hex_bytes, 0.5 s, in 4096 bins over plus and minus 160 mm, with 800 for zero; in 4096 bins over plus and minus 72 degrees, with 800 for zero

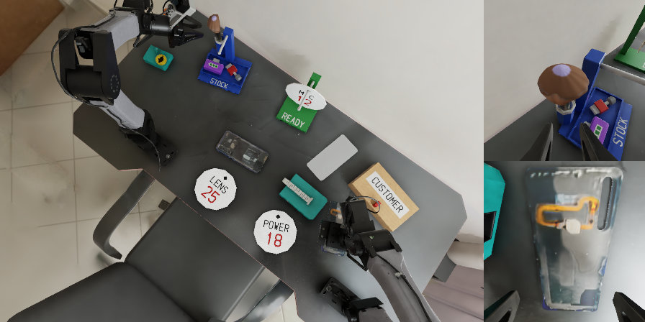R 283 920 -48, -1 100 2, 97 1 -24, 92. L -131 816 563, 89 43 17, 19 0 -98, 29. Camera 952, 0 98 19, 100 0 0

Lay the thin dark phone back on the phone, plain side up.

8027FE8038008008000008038057FE800800800B01
